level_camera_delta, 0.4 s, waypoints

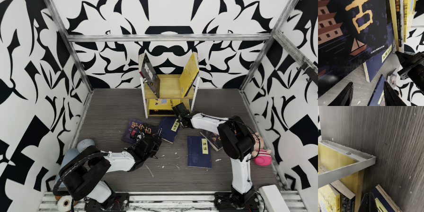R 158 849 573, 10 78 61, 15 60 -79, 0. L -3 832 408, 42 58 69, 40 -81 44, 44. Camera 891, 0 78 62, 100 0 0

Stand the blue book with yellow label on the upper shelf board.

R498522512497498501500 L512516520504484485501
